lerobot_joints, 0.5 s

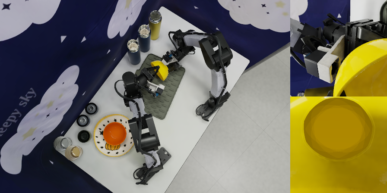R joints -16 123 66 -54 -61 -109, 324 -169 20, 9 89 -45, 99 -12 -5, 54. L joints -29 117 60 35 64 108, 334 -124 122, -7 -98 -17, -2 17 -99, 5. Camera 148 144 1180, 12 -11 -99, -70 -71 0
{"right_j1.pos": -15.7, "right_j2.pos": 122.6, "right_j3.pos": 66.1, "right_j4.pos": -53.7, "right_j5.pos": -61.2, "right_j6.pos": -109.0, "right_grip.pos": 59, "left_j1.pos": -28.5, "left_j2.pos": 117.1, "left_j3.pos": 59.9, "left_j4.pos": 34.8, "left_j5.pos": 64.2, "left_j6.pos": 108.2, "left_grip.pos": 5}

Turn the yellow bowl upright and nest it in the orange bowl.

{"right_j1.pos": -19.7, "right_j2.pos": 119.8, "right_j3.pos": 63.7, "right_j4.pos": -54.8, "right_j5.pos": -61.6, "right_j6.pos": -109.0, "right_grip.pos": 60, "left_j1.pos": -28.0, "left_j2.pos": 115.6, "left_j3.pos": 61.5, "left_j4.pos": 32.4, "left_j5.pos": 64.6, "left_j6.pos": 109.8, "left_grip.pos": 0}
